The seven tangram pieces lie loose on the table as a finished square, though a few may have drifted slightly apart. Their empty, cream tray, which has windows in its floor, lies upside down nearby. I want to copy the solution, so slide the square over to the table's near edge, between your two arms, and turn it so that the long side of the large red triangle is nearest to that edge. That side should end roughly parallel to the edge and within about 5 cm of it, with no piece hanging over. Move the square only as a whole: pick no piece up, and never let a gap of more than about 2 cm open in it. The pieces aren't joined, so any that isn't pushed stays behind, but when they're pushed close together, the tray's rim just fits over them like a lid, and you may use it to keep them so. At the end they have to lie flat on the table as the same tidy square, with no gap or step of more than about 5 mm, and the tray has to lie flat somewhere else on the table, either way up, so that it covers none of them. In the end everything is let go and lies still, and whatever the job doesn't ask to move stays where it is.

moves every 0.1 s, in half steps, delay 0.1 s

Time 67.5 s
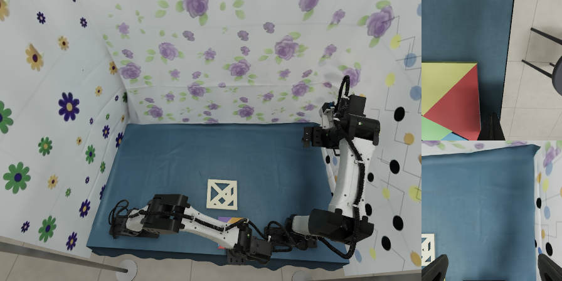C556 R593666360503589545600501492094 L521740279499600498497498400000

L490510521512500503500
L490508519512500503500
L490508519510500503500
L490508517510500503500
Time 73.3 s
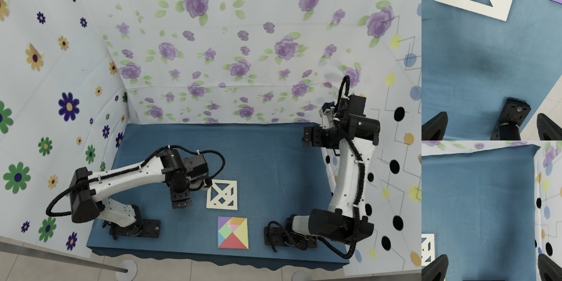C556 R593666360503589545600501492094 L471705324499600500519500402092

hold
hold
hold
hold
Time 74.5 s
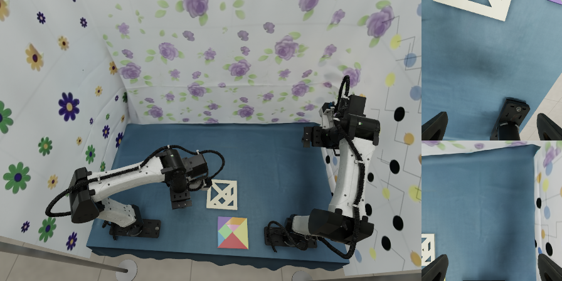C556 R593666360503589545600501492094 L471705324499600499519499402092

hold
hold
hold
hold
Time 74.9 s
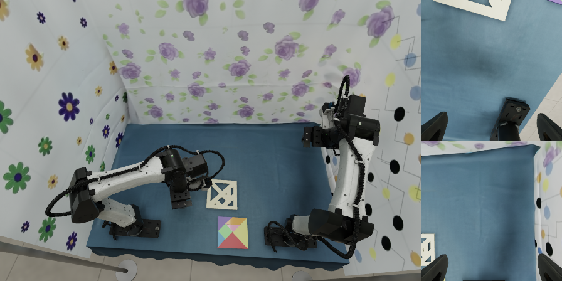C556 R593666360503589545600501492094 L471705324499600499519499402092

done
